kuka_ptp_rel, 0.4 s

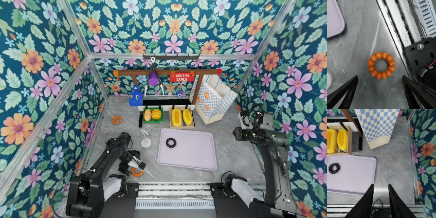R joints -13 55 69 -69 -9 -10, 232 -334 256, 56 1 -83, 0 -100 -1, 33. L joints -8 62 34 -66 21 108, 112 237 61, -15 -31 -94, -91 42 0, 89. Camera -127 72 901, 63 -1 -78, 0 -100 1

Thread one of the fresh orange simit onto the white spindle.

R: GRIP(32.5)
L: PTP_REL {A1 -0.67, A2 2.01, A3 -1.00, A4 2.72, A5 1.50, A6 -0.77}
L: GRIP(89.8)
